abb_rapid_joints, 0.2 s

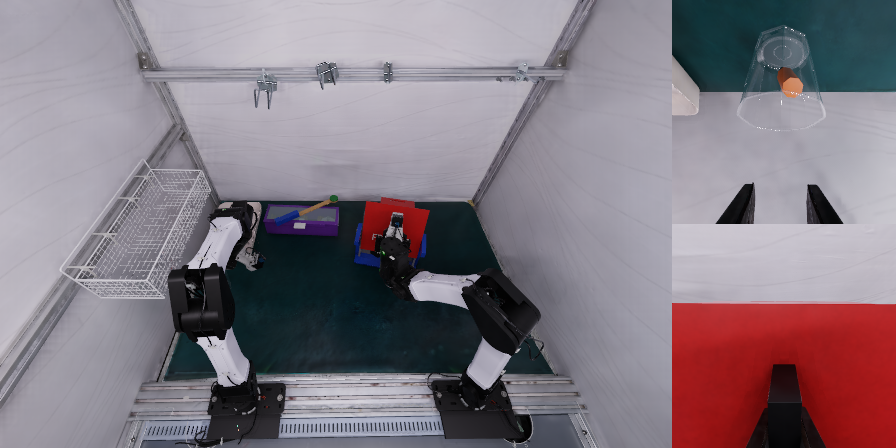R joints 38 101 52 42 50 4, 442 -132 212, 97 -23 -8, -23 -97 -1, 15. L joints 3 105 89 -72 -37 95, 343 428 167, 1 60 -80, -100 1 0, 29. Camera -133 64 887, 66 -1 -75, -2 -100 0
T_ROB_R: MoveAbsJ [37.7,101.1,51.7,41.7,50.4,4.1], vmax, fine, tool0;
T_ROB_R: g_MoveTo 15.0;
T_ROB_L: MoveAbsJ [3.2,104.6,89.4,-71.9,-37.0,94.8], vmax, fine, tool0;
T_ROB_L: g_MoveTo 29.4;

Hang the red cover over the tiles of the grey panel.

T_ROB_R: MoveAbsJ [38.2,102.0,49.7,44.7,50.7,3.6], vmax, fine, tool0;
T_ROB_R: g_MoveTo 0.0;
T_ROB_L: g_MoveTo 28.8;
